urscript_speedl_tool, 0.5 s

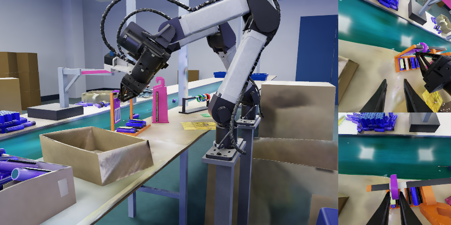R -164 124 1003, -68 70 22, 33 2 94, 20. L -130 105 881, -51 70 49, 32 -37 87, 36. Camera 258, 0 18 98, 100 0 0

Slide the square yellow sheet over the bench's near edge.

speedl(in_tool([-0.006, 0.011, -0.034, -0.03, -0.02, 0.00]), a=5) # right
rq_move(202) # right
speedl(in_tool([0.000, 0.000, 0.000, 0.00, 0.00, 0.00]), a=5) # left
rq_move(156) # left
